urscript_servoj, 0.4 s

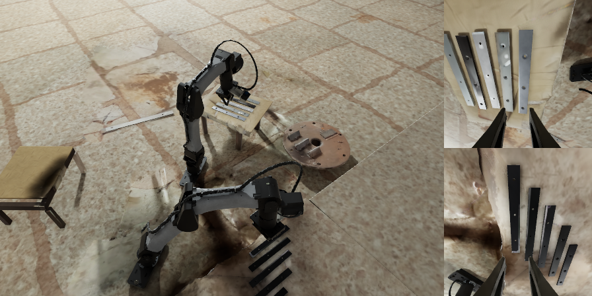R joints 20 127 134 -94 0 -35, 404 -83 190, 7 1 -100, 82 -57 5, 33. L joints 72 90 102 -94 0 85, 88 497 262, 5 14 -99, -23 -96 -15, 32. Camera 408 -583 1112, -21 66 -72, 95 31 0
servoj([0.3553, 2.2081, 2.3465, -1.6332, 0.0084, -0.6132]) # right
rq_move(166) # right
servoj([1.2512, 1.5708, 1.7870, -1.6382, -0.0009, 1.4919]) # left
rq_move(167) # left

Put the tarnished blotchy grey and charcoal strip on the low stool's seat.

rq_move(165) # right
servoj([1.2480, 1.5562, 1.8116, -1.6491, -0.0022, 1.4889]) # left
